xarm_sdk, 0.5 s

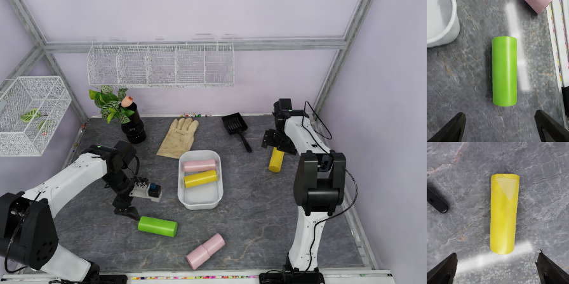R 456 -322 114, 28 -10 -96, -33 -94 0, 80. L 219 170 114, -20 -35 -91, -97 18 14, 80. Camera -126 -67 871, 63 0 -77, -1 -100 -1
right.set_servo_cartesian([456.2, -322.0, 114.0, -180.0, -17.1, -19.1])
right.set_gripper_position(736)
left.set_servo_cartesian([219.0, 170.0, 114.5, 171.4, -22.4, -97.5])
left.set_gripper_position(735)

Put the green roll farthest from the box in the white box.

right.set_servo_cartesian([456.3, -322.0, 113.9, -180.0, -17.1, -19.1])
right.set_gripper_position(742)
left.set_servo_cartesian([210.5, 168.4, 114.0, 170.0, -23.5, -96.8])
left.set_gripper_position(744)
